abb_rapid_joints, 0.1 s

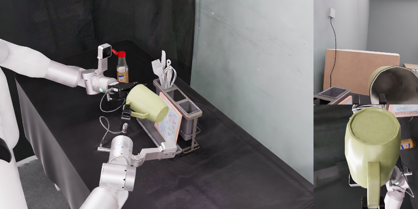R joints -4 41 -23 -115 134 23 -5, 401 -39 216, 55 84 0, -14 9 -99, 15. L joints -46 35 73 -60 -80 -32 -56, 499 49 198, 31 -91 29, -95 -29 12, 28. Camera 0 -828 931, 43 66 -61, 85 -53 1
T_ROB_R: MoveAbsJ [-4.2,41.0,-22.6,-114.7,134.0,22.9,-5.1], vmax, fine, tool0;
T_ROB_R: g_MoveTo 15.1;
T_ROB_L: MoveAbsJ [-45.6,35.1,72.9,-60.0,-80.2,-32.1,-56.3], vmax, fine, tool0;
T_ROB_L: g_MoveTo 28.5;

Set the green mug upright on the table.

T_ROB_R: g_MoveTo 0.0;
T_ROB_L: MoveAbsJ [-46.1,33.9,73.3,-59.9,-79.5,-31.9,-55.2], vmax, fine, tool0;
T_ROB_L: g_MoveTo 27.7;
